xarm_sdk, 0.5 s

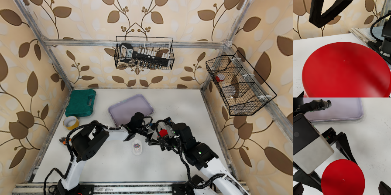R 235 -172 187, 63 34 -70, 47 -88 0, 94. L 249 -164 111, -33 -93 -16, -94 34 1, 73. Camera -61 -50 850, 64 -3 -77, -1 -100 2
right.set_servo_cartesian([234.8, -172.1, 187.4, -180.0, -45.5, 28.3])
right.set_gripper_position(813)
left.set_servo_cartesian([249.2, -164.4, 111.0, 177.0, -80.6, -106.8])
left.set_gripper_position(630)

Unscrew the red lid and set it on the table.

right.set_servo_cartesian([246.9, -174.7, 178.4, -179.9, -46.8, 22.4])
right.set_gripper_position(809)
left.set_servo_cartesian([249.2, -164.0, 106.8, 172.1, -80.1, -102.0])
left.set_gripper_position(475)
